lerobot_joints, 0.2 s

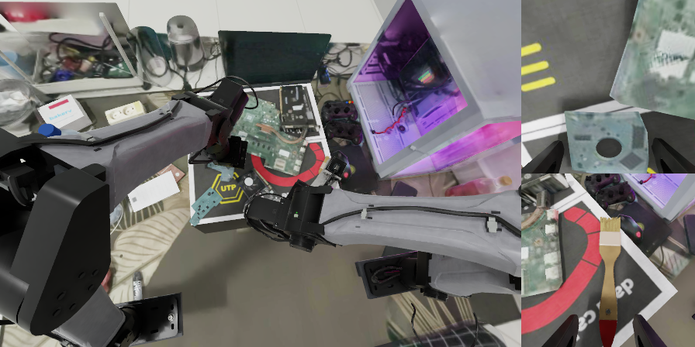R joints 64 105 60 -56 41 107, 209 -120 39, 50 -43 -75, -63 -78 2, 51. L joints -35 116 79 -43 -2 -20, 340 89 14, 16 -4 -99, -25 -97 0, 82. Camera 91 65 565, 33 -12 -94, -15 -99 7
{"right_j1.pos": 63.7, "right_j2.pos": 105.1, "right_j3.pos": 60.1, "right_j4.pos": -56.2, "right_j5.pos": 40.6, "right_j6.pos": 106.9, "right_grip.pos": 55, "left_j1.pos": -34.8, "left_j2.pos": 116.0, "left_j3.pos": 78.9, "left_j4.pos": -43.5, "left_j5.pos": -2.5, "left_j6.pos": -20.3, "left_grip.pos": 89}

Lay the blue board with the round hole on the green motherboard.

{"right_j1.pos": 63.7, "right_j2.pos": 105.1, "right_j3.pos": 60.1, "right_j4.pos": -56.2, "right_j5.pos": 40.6, "right_j6.pos": 106.9, "right_grip.pos": 55, "left_j1.pos": -34.5, "left_j2.pos": 116.0, "left_j3.pos": 79.1, "left_j4.pos": -44.1, "left_j5.pos": -2.3, "left_j6.pos": -20.4, "left_grip.pos": 75}
